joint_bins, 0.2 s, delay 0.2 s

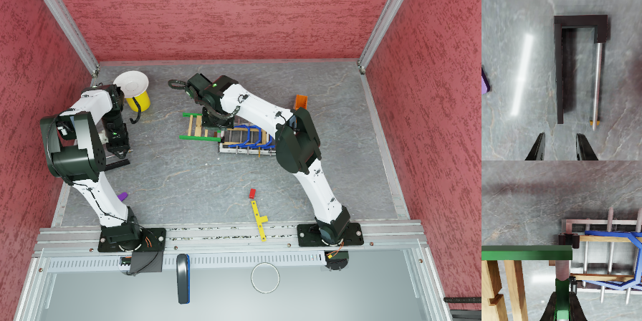R joints 48 129 120 -69 10 51, 351 36 106, 25 3 -97, -7 -100 -5, 12. L joints 7 105 73 -67 -9 -100, 282 369 63, -19 15 -97, 95 29 -14, 28. Camera -195 -17 917, 46 -2 -89, -3 -100 0

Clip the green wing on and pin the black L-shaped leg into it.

128 128 127 129 128 127 0 128 128 128 128 128 128 74
